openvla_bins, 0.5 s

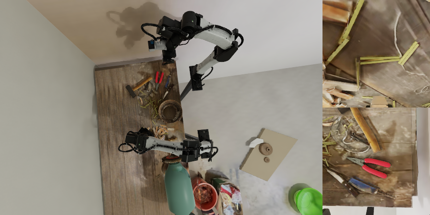R 7 -296 706, -43 18 89, -12 -98 14, 94. L -103 172 875, -1 -10 100, -81 -58 -7, 14. Camera 960, 0 -14 -99

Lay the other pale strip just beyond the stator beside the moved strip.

128 128 128 128 128 128 255 110 156 126 145 123 60 24
